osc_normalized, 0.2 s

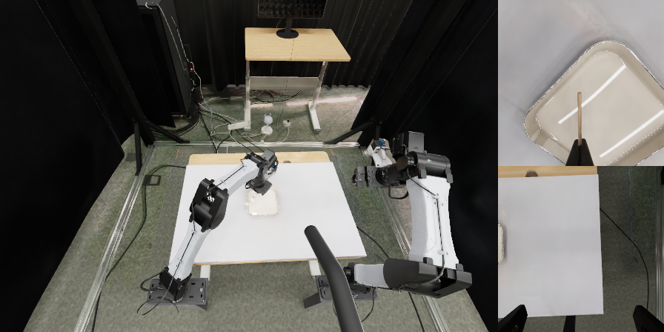R 279 -360 333, 45 -2 -89, -2 -100 0, 95. L 390 -6 87, 11 -11 -99, -69 -72 0, 1. Camera -121 70 924, 62 -3 -79, -2 -100 2

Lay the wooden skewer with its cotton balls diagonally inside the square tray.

[0.000, 0.000, 0.000, 0.000, 0.000, 0.000, -1.00, 0.001, -0.046, -0.014, 0.001, 0.000, -0.016, 1.00]
